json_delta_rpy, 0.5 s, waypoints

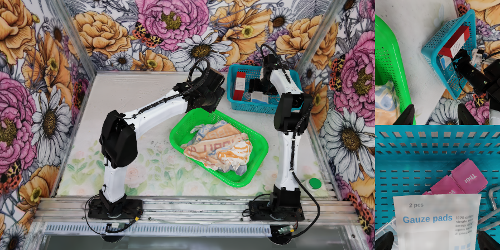R 574 -335 46, 37 -6 -93, -15 -99 0, 92. L 386 -85 222, 58 -45 -68, 53 -41 74, 47. Camera -183 27 888, 55 1 -84, 1 -100 0

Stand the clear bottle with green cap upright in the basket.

{"right": {"position": {"x": -16.1, "y": -0.2, "z": 116.5}, "rotation": {"roll": -0.1, "pitch": -7.4, "yaw": -0.8}}, "left": {"position": {"x": 0.0, "y": 0.0, "z": 0.1}, "rotation": {"roll": 0.0, "pitch": 0.1, "yaw": 0.0}, "grip": 0.52}}
